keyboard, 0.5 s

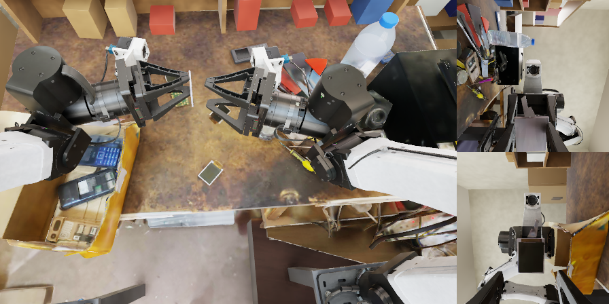R -8 377 247, -97 0 24, 0 100 -2, 58. L -58 378 265, 96 1 27, 0 -100 3, 34. Camera 590, 4 93 37, 100 -4 0

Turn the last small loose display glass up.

R> a5 f1 s3 x1 L> x2
